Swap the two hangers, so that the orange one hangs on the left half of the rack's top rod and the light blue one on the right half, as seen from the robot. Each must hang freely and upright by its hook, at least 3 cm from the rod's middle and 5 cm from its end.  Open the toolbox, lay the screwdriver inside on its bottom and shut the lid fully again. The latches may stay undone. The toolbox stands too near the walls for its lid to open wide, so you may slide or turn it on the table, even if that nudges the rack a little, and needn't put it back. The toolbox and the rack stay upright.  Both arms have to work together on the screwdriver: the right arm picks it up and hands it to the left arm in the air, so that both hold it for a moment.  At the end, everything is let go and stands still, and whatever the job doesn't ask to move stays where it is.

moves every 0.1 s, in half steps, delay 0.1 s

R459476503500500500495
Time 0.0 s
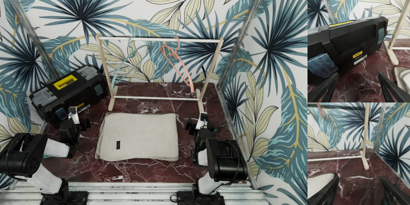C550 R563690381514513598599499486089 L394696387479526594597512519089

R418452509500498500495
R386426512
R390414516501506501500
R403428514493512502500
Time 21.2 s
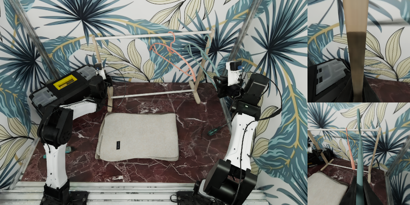C550 R569624390463517591593500537010 L426662443487501599599501513012

L517498505500514494490
L520498505500514494490
L523498505501516496490
L526498505501516496490
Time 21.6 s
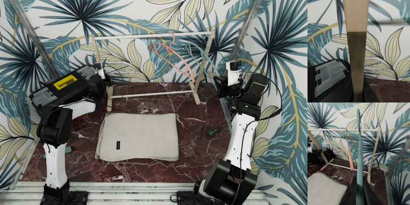C550 R569624390463517591593500537010 L426662444490502599599501510012

L527498503501516496490
L530498503501518496490
L531498504501518496490
L533498503503520494490
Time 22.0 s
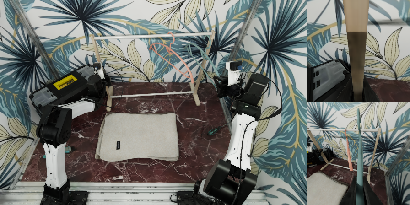C550 R569624390463517591593500537010 L426662445492501600600501508012

L534498504501520496490
L535498503500522494490
L538498503500522494490
L538498503500522494490
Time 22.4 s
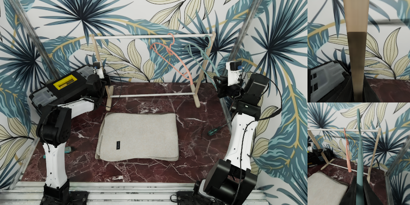C550 R569624390463517591593501537010 L426662446496501600600501504012

L538498500501520493490
L537500499500516494490
L535500497500514494490
L532498497500514494490
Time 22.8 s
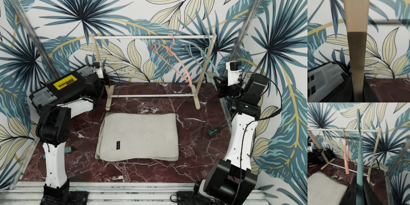C550 R569624390463517591593501537010 L426662446498501600600501502012

L531498499501512493490
L530500497500512494490
L527500497500510494490
L524500498500508494490
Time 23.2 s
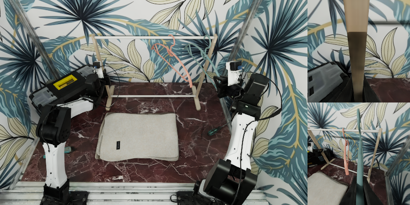C550 R569624390463517591593501537010 L427662446501501600600501499012

L518500498500506494490
L514500497500502494490
L510500498
L504500498
